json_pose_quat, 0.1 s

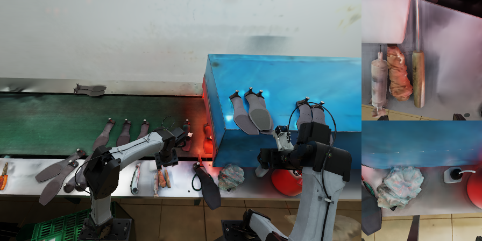R 187 -356 314, 47 -1 -88, -3 -100 0, 92. L 253 55 107, -2 0 -100, 28 -96 -1, 54. Camera -109 2 856, 67 -1 -75, 0 -100 2
{"right": {"position": [0.187, -0.356, 0.314], "rotation": [0.002, 0.970, -0.016, 0.241], "gripper": 0.092}, "left": {"position": [0.253, 0.055, 0.107], "rotation": [0.003, -0.990, -0.142, 0.007], "gripper": 0.054}}

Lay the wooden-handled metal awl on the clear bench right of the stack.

{"right": {"rotation": [0.002, 0.970, -0.016, 0.242]}, "left": {"position": [0.254, 0.056, 0.083], "rotation": [0.002, -0.990, -0.142, 0.006], "gripper": 0.032}}
